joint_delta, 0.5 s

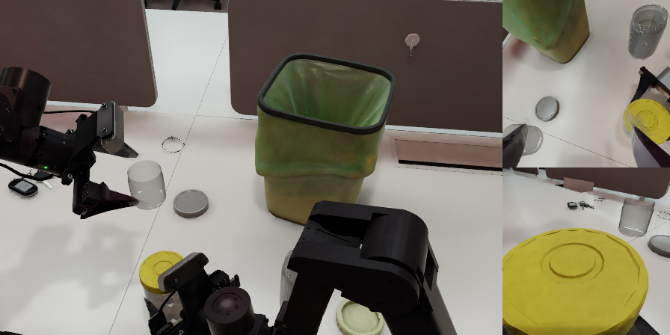R joints 74 119 37 70 23 3, 189 126 59, 61 76 -21, 78 -63 -1, 70. L joints 0 63 62 -55 44 66, 259 183 236, 36 -70 -61, -93 -29 -22, 87. Camera -249 -62 701, 76 9 -64, 12 -99 0

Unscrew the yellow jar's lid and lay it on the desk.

R489437486442468479479 L415524611359455551501
